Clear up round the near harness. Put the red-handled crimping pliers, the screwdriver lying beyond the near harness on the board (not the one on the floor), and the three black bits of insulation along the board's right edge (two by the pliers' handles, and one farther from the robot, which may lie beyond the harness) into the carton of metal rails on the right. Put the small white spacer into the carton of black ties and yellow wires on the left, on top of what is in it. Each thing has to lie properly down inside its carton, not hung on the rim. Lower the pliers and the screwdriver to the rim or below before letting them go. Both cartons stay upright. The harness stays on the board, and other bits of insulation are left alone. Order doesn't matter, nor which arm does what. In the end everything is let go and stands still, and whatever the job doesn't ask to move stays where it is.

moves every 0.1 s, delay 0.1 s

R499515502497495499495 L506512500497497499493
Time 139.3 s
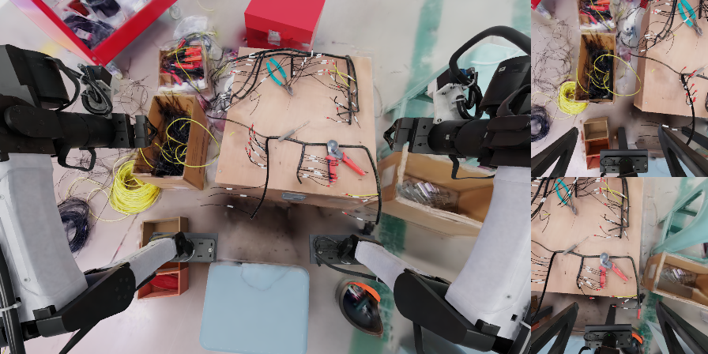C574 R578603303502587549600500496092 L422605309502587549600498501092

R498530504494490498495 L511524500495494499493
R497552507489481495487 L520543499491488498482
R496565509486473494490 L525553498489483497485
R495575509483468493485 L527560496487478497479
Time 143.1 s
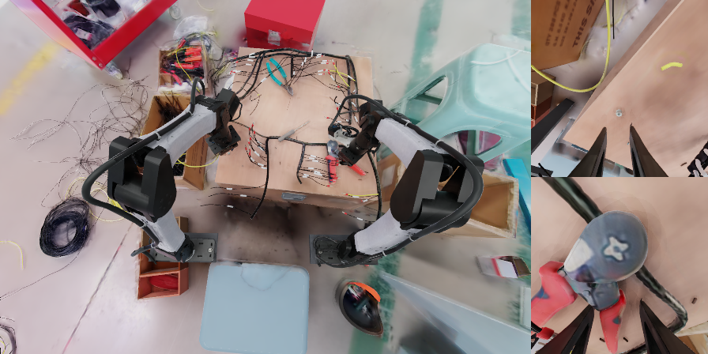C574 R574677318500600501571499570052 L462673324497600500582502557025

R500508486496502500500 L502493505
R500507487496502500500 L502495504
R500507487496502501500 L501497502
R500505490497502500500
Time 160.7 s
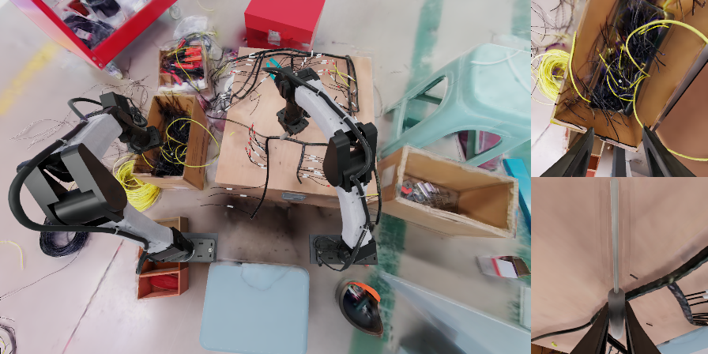C574 R521671342501600497563497422016 L393673331491598519593501538054

R499491504
R499493503
R500494501
R500496500
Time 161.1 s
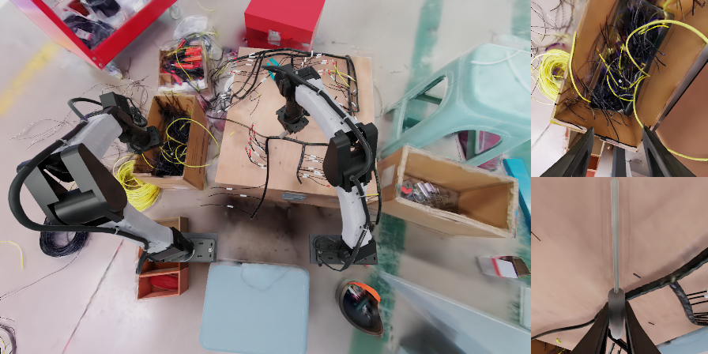C574 R520670343500600498563499422016 L393673331491598519593501538054

R500497500
hold
hold
hold
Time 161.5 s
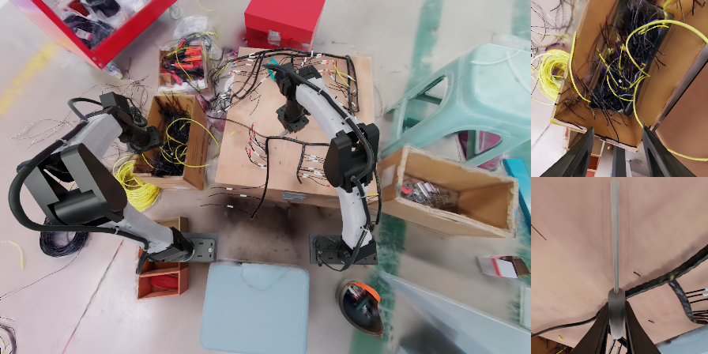C574 R520669343499600499563500422016 L393673331491598519593501538054

R501486497
R501471494
R504447492503500501490
R508430491507500503490
R529437486506502501490
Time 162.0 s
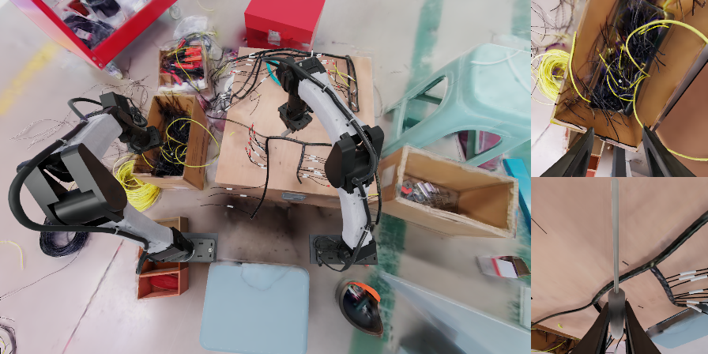C574 R522659339500600496563497423016 L393673331491598519593501538054

R549452483503505499490
R570486479499507496490
R582514477497508494490
R584528476496506494490
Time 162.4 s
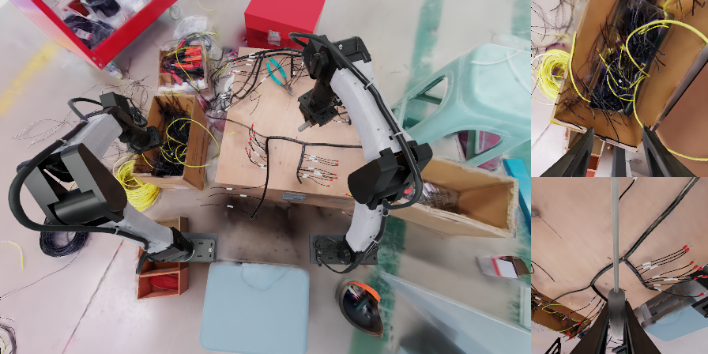C574 R537641333498600503558504419016 L393673331491598519593501538054

R583528474496504493490
R583525474498503494490
R582524474498503494490
R582524472498503494490
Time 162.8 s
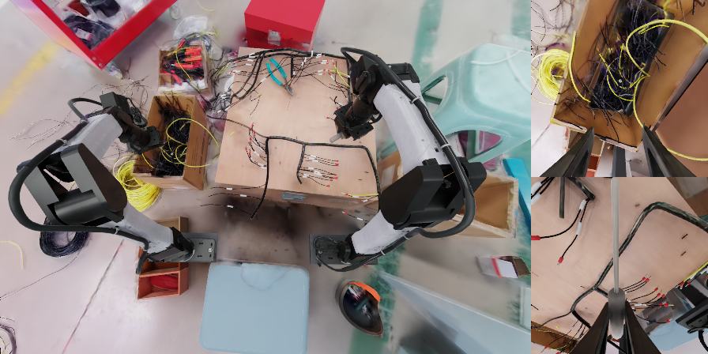C574 R567648325502600504549503413016 L393673330491598519593501538054

R581525472497503494490
R581526471496502494490
R580526471496502494490
R579526470496501495490
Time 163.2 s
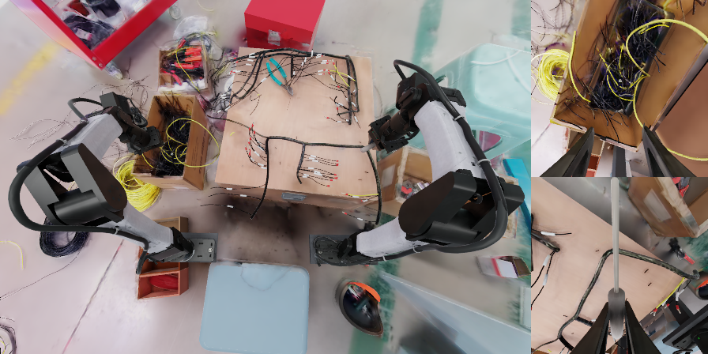C574 R591653319505600506543503410016 L393673330491598519593501538054

R578526469496501496490
R577527469496501496490
R576531468495501497490
R575537468493502499490
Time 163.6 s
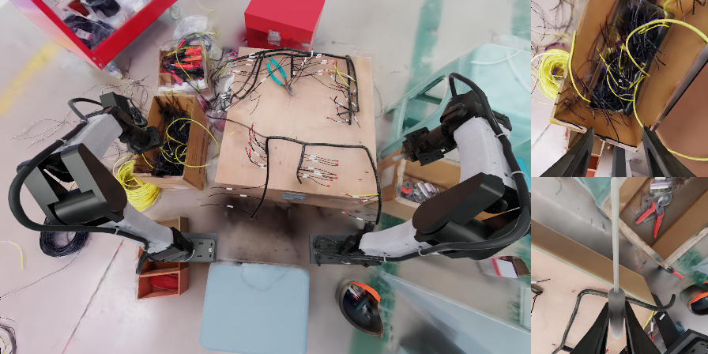C574 R618655312512599510536505407016 L393673330491598519593501538054

R575539469493502500490
R577535474495502499490
R578532477497502498490
R569543480497502498490
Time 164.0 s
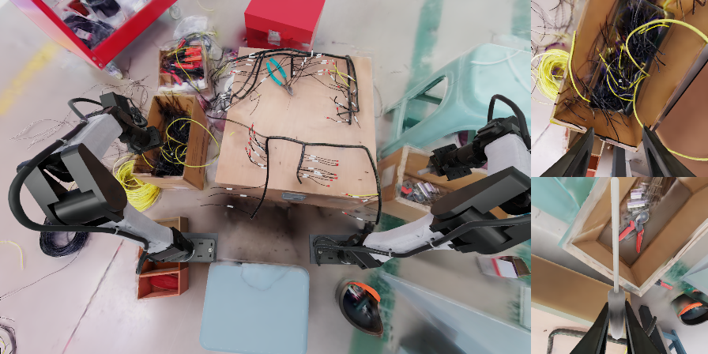C574 R643663302514599507530502405016 L393673330491598519593501538054

R560556481497502499490
R538571485497500500490
R523579488497499501490
R506585489496499502490
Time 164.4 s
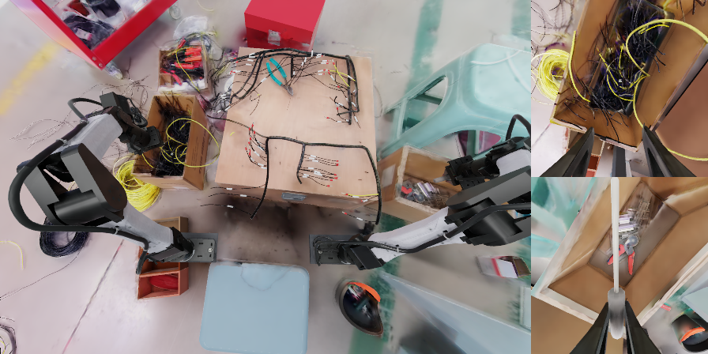C574 R666677299523597510527504404016 L393673330491598519593501538054

R493593486494499505490
R487585483493500507490
R486573482493501507490
R489550484494501505490
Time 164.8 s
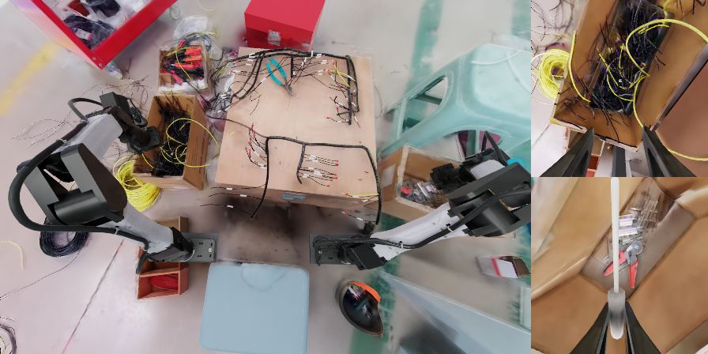C574 R667697299523597510529503404016 L393673330491598519593501538054

R490535485495501505490
R489528485495501505490
R490527485495501504490
R490527485495501504490
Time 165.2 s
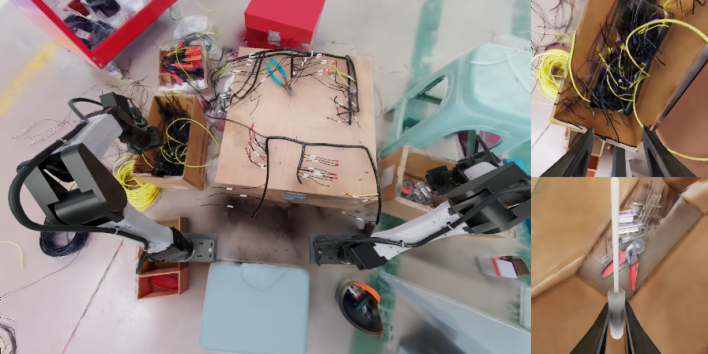C574 R667700299523597510529503404016 L393673330491598519593501538054

R489527485495502505490
R491523486495502504490
R494515490497501503490
R499505496
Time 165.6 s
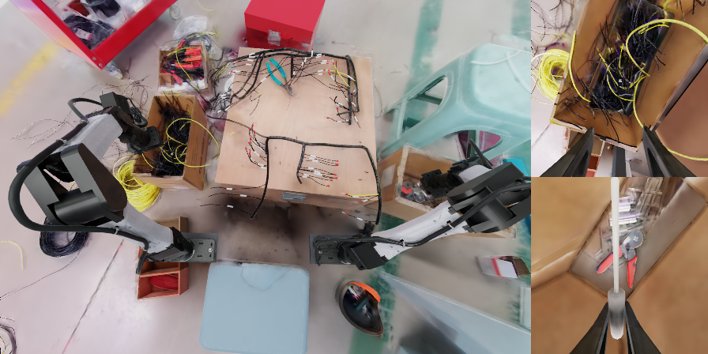C574 R664705296519598506528501404016 L393673330491598519593501538054

hold
hold
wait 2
R501499501500500499518
R501499501500500499518
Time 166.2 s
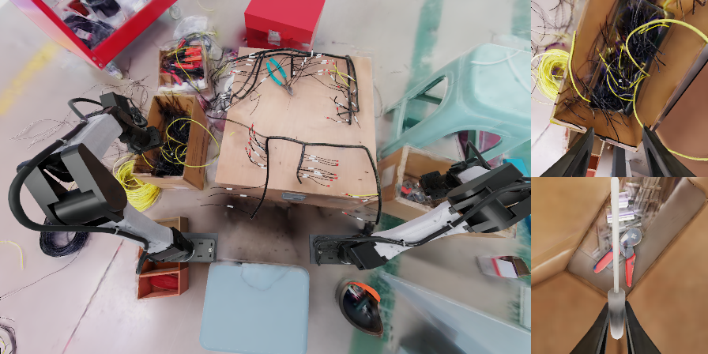C574 R664706295519598506528500404019 L393673330491598519593501538054

R500498501500500500515
R500498501
R497483501500502501500
R494469501500504502500
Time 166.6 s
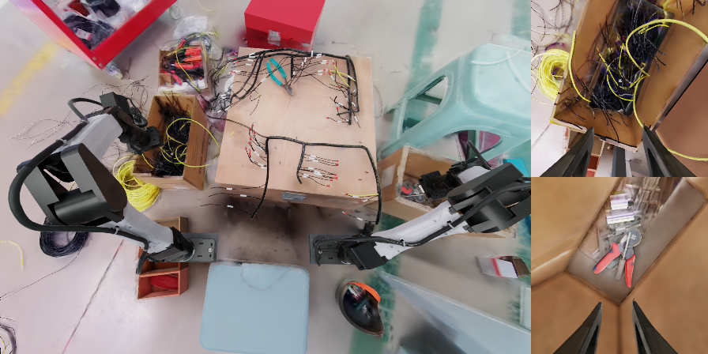C574 R663706295518598504528499404034 L393673330491598519593501538054

R494442504502508501500
R499415510504512498500
R497398516506515495500
R490396520507516494500
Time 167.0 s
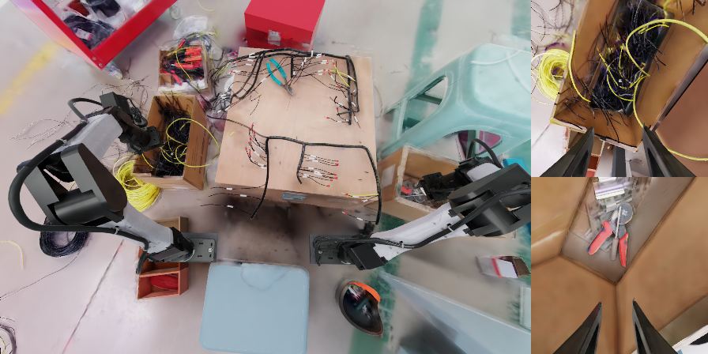C574 R657691291508600498519497402034 L393673330491598519593501538054

R467414519506517496500
R451430518506518498500
R435452514505518500492
R423470508503519502492
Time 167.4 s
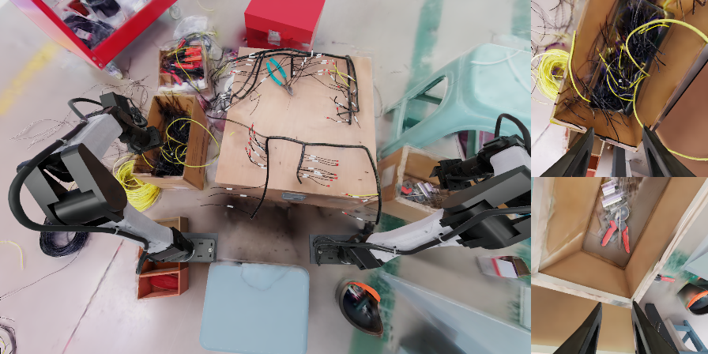C574 R646671295509600500506499400032 L393673330491598519593501538054

R416484506502519504492
R415490505502519504500
R416491505503519504494
R415491504504519504500
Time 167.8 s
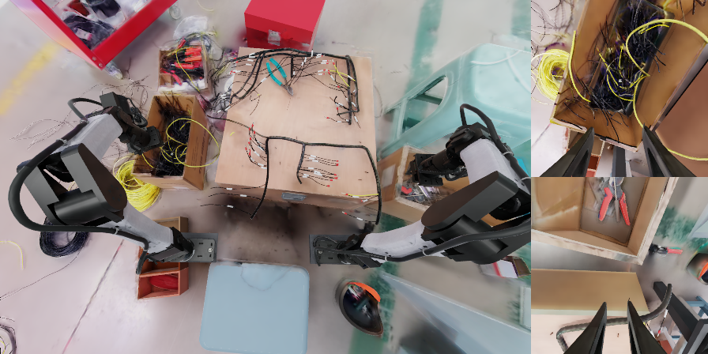C574 R617667296505600497491498400020 L393673330491598519593501538054

R421500504504520504500
R426508502503520505500
R443514500502518505500
R457515501503515504500
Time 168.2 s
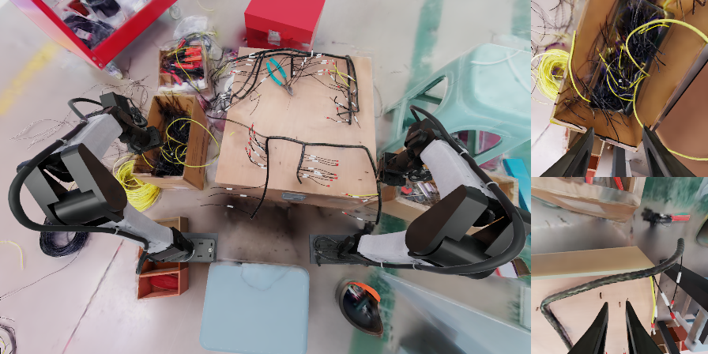C574 R596669297502600496480497402019 L393673330491598519593501538054

R475507501503512503500
R485499500503508502500
R491495501503505502500
R492495501503502501500
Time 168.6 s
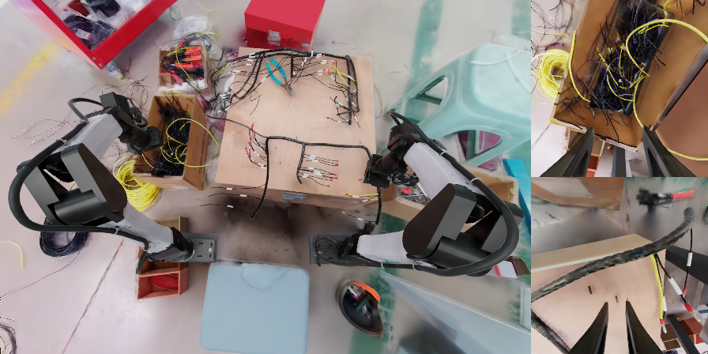C574 R589673297500600496469497405019 L393673330491598519593501538054

R492495501503501501500
R492495501503500501500
R494495501
R496497501
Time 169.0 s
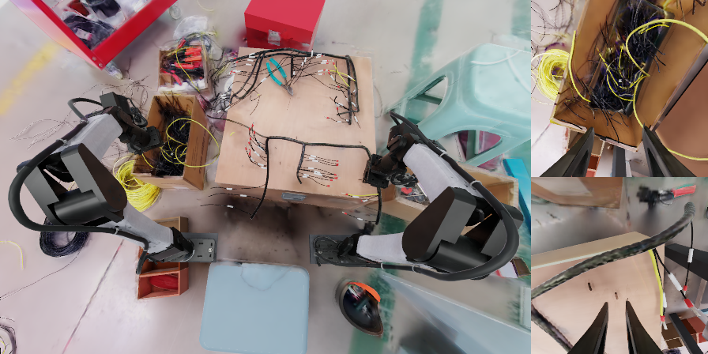C574 R588672297500600499469499405019 L393673330491598519593501538054

R498499500
hold
hold
hold
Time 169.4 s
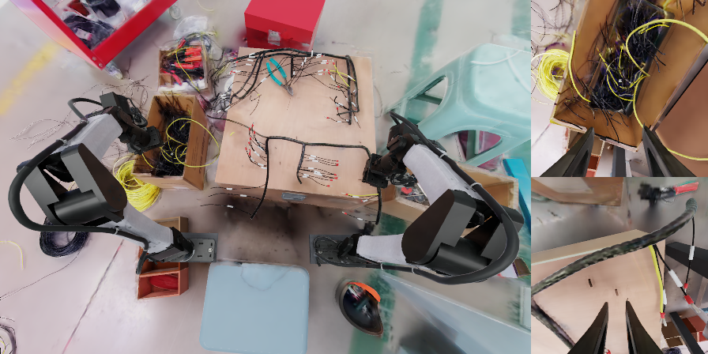C574 R588672297499600499469499405019 L393673330491598519593501538054

R499505501
R498511503
R498515502
R499519499
R499519497497501501500
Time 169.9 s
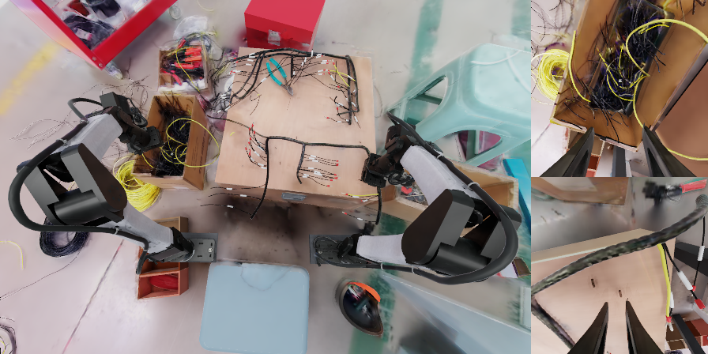C574 R587674299500600502469502405019 L393673330491598519593501538054

R499518496496501501500
R499513497497500501500
R499509497497500501500
R499507497497500501500
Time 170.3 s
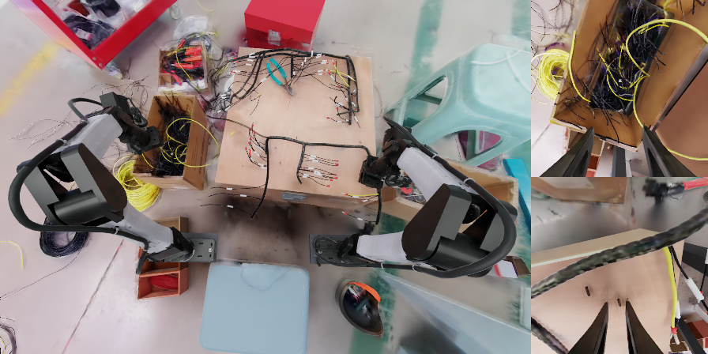C574 R587677298500600502469502405019 L393673330491598519593501538054

R500507498
R500507498
R500507498
R500505499
R500504499
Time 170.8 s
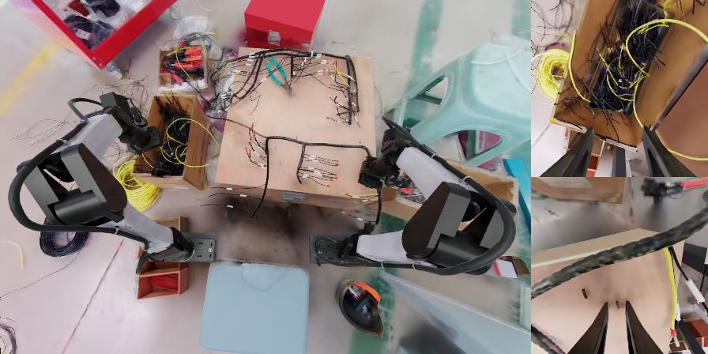C574 R587678298500600500469500405019 L393673330491598519593501538054

R500504499
R500503500499500500495
R500502500499500500495
R500501500499500500494
R501501501499500500495
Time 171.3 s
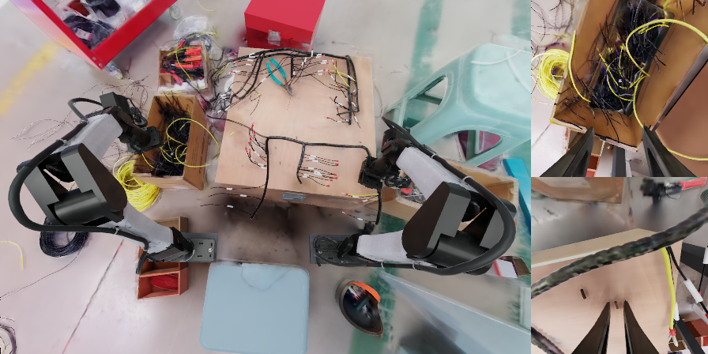C574 R587678297499600500469500405012 L393673330491598519593501538054

R501495501499500500495
R501489501499500500495
R502482503500500500495
R503474508
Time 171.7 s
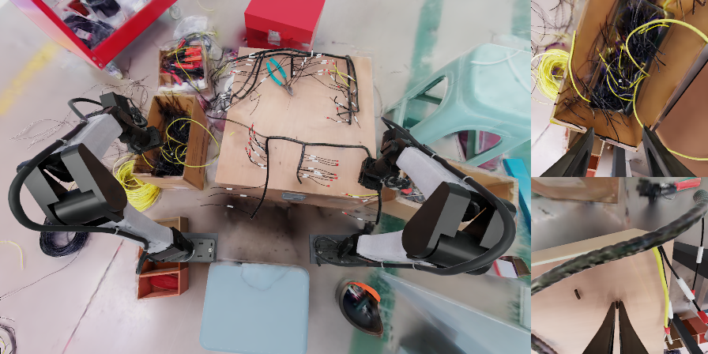C574 R586677295498600495469495405003 L393673330491598519593501538054

R505477513505500498500
R505482513506500498500
R504487511505500498507
R504488510504500499500
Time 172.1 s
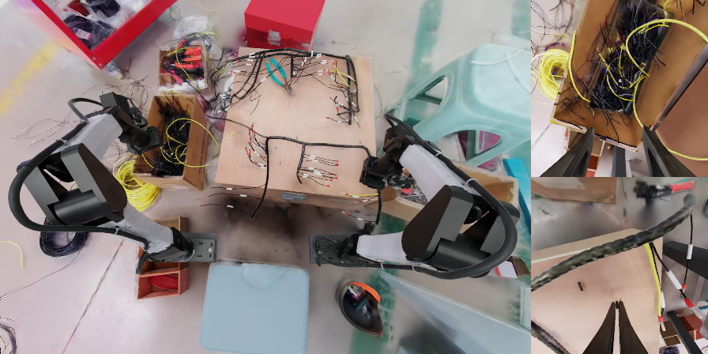C574 R586674296498600496469496405003 L393673330491598519593501538054

R504488510504500499500
R504488510504500499500
R503491508504500499500
R502494504
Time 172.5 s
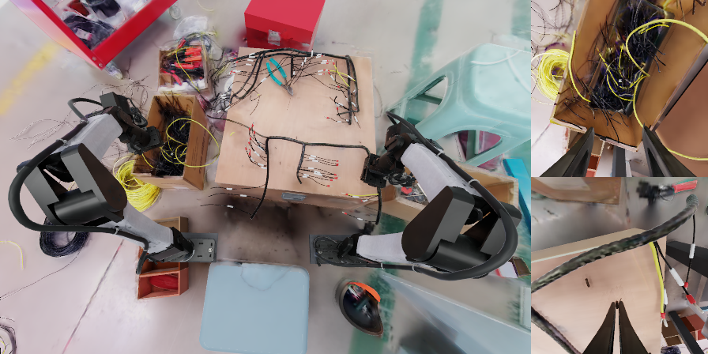C574 R587673297499600498469498405003 L393673330491598519593501538054

R501497502
hold
hold
hold
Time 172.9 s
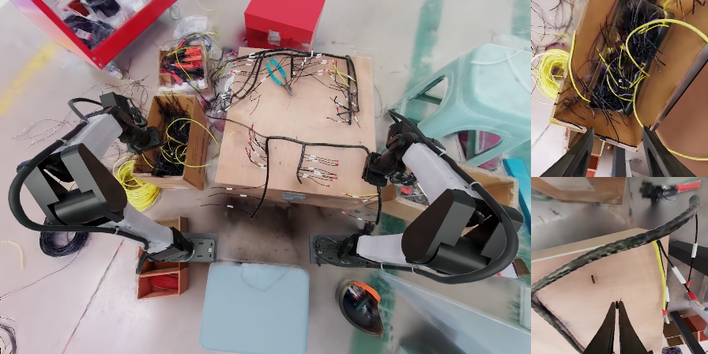C574 R587671298499600500469500405003 L393673330491598519593501538054

hold
R515501500499502499500
R530502501499503498500
R553505503498505497500
R569510501495506496500
R578513500493506495500
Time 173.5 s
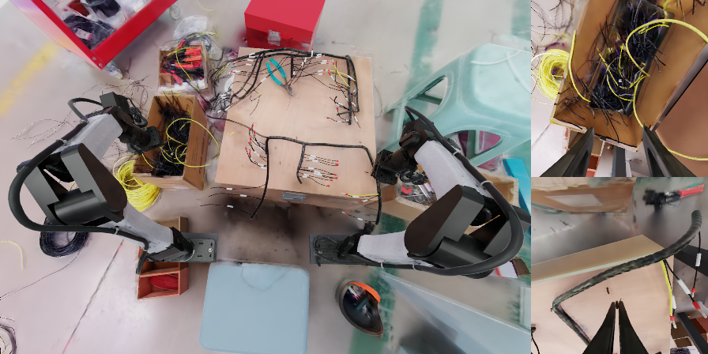C574 R601670301501600502461502408003 L393673330491598519593501538054

R581513499493505494500
R581513499493504494500
R582513498493505494500
R579521497492506494500
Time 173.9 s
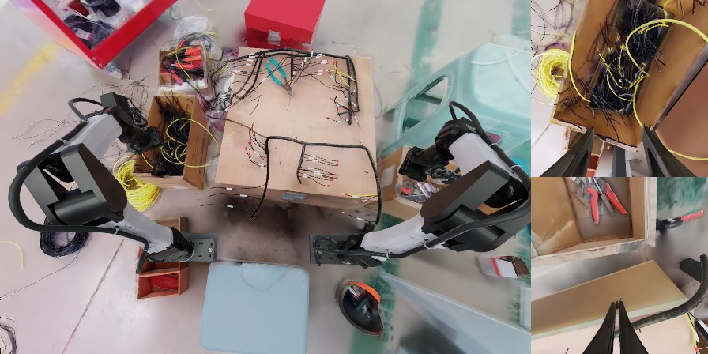C574 R628671303506600499452502412003 L393673330491598519593501538054

R577528497492506495500
R562545494491507495500
R549557493491507496500
R530568491492507496500
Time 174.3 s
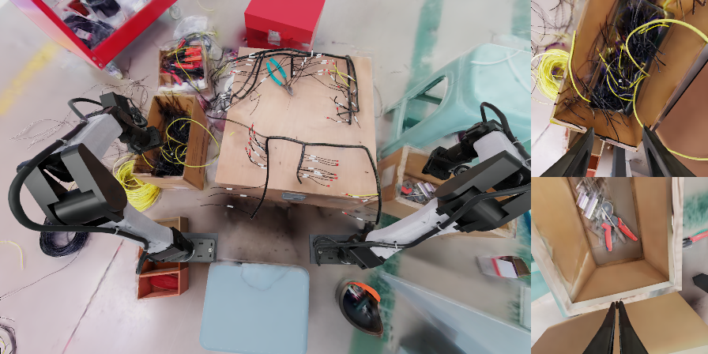C574 R648679305511599495445502416003 L393673330491598519593501538054

R520572492493508496500
R510563489493508497500
R503555485492508499500
R499538484492506500500
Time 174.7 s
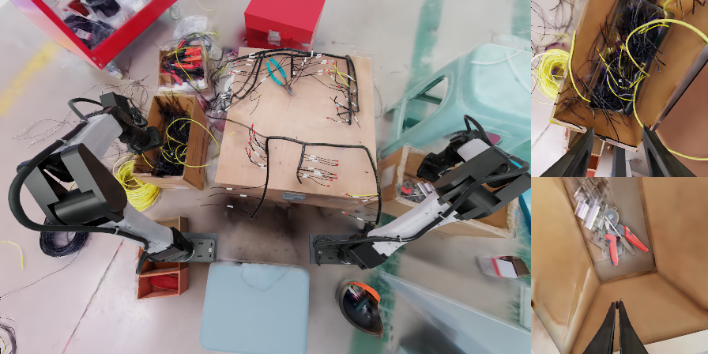C574 R656698307516599493440504420003 L393673330491598519593501538054

R497526484493504501500
R497519486494503501500
R497517487495502501500
R497517487495502501500
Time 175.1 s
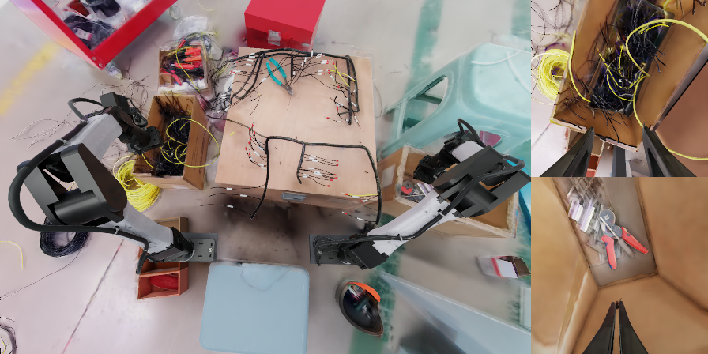C574 R656700306516598491439503421003 L393673330491598519593501538054

R497517487495502501500
R497516488495502501500
R497512490496501501500
R497507493
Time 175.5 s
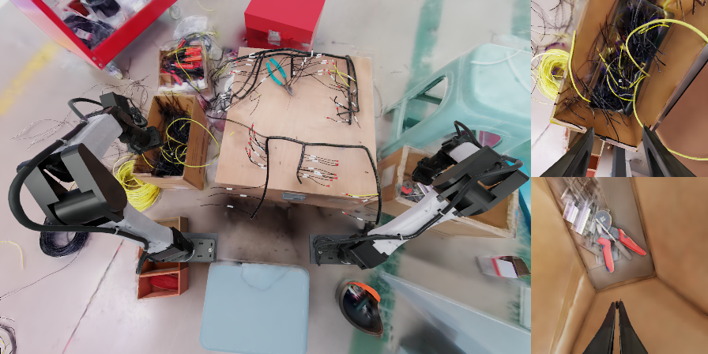C574 R656704304515598487438499422003 L393673330491598519593501538054

R499502497
hold
hold
hold
